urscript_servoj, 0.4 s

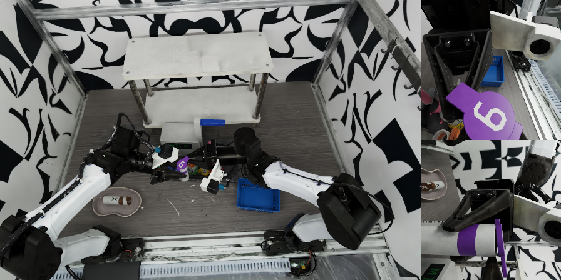R joints 39 78 39 32 -49 -91, 209 32 264, 2 100 -8, 8 8 99, 0. L joints -27 69 49 -29 61 45, 185 51 233, -9 -93 -37, -99 10 0, 33. Camera -144 -34 933, 53 -1 -85, -5 -100 -2
servoj([0.6770, 1.3596, 0.6836, 0.5575, -0.8597, -1.5856]) # right
rq_move(255) # right
servoj([-0.4675, 1.1965, 0.8487, -0.5048, 1.0620, 0.7891]) # left
rq_move(168) # left

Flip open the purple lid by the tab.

servoj([0.6798, 1.3411, 0.6966, 0.5695, -0.8662, -1.5920]) # right
servoj([-0.4685, 1.2062, 0.8538, -0.5189, 1.0586, 0.7912]) # left
rq_move(207) # left
